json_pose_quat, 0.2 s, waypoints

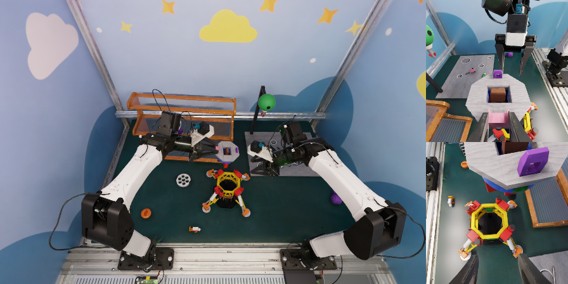R 274 -97 244, 14 71 -69, 99 -16 4, 45. L 300 54 316, 7 -95 -31, -100 -5 -6, 24. Camera -138 74 882, 64 -2 -77, 0 -100 2
{"right": {"position": [0.274, -0.097, 0.244], "rotation": [0.242, -0.696, -0.602, -0.309], "gripper": 0.045}, "left": {"position": [0.300, 0.054, 0.316], "rotation": [0.386, 0.576, -0.570, 0.440], "gripper": 0.024}}

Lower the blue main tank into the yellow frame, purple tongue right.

{"right": {"position": [0.262, -0.093, 0.246], "rotation": [0.258, -0.686, -0.618, -0.285], "gripper": 0.046}, "left": {"position": [0.282, 0.045, 0.277], "rotation": [0.432, 0.540, -0.584, 0.425], "gripper": 0.010}}
